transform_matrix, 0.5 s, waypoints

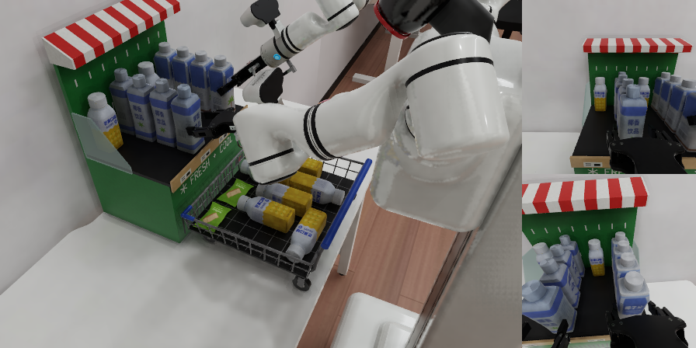R 472 -140 283, 74 0 -67, -1 -100 0, 61. L 452 20 273, 96 0 -29, 0 -100 0, 61. Camera 6 646 783, 33 -68 -65, -90 -44 0
right matrix: 0.674 -0.006 0.739 0.472 -0.005 -1.000 -0.003 -0.140 0.739 -0.002 -0.674 0.283; gripper: 0.061
left matrix: 0.294 0.000 0.956 0.452 -0.004 -1.000 0.001 0.020 0.956 -0.005 -0.294 0.273; gripper: 0.061

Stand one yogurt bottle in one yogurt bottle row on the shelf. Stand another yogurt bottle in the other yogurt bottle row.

right matrix: 0.746 -0.011 0.666 0.419 -0.008 -1.000 -0.007 -0.173 0.666 0.000 -0.746 0.287; gripper: 0.054
left matrix: 0.552 -0.002 0.834 0.406 -0.003 -1.000 0.000 0.005 0.834 -0.002 -0.552 0.247; gripper: 0.055
